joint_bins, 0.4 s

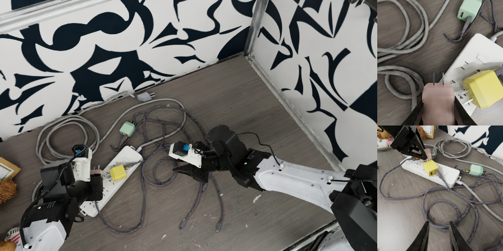R joints 19 99 51 11 -32 -21, 391 -77 100, 46 72 -52, 84 -55 -2, 29. L joints -15 114 79 -21 7 8, 477 162 62, 51 -25 -82, -43 -90 1, 37. Camera 164 -9 776, 43 -20 -88, -45 -89 -1

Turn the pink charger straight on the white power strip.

128 128 128 128 128 128 81 127 129 130 126 126 128 0
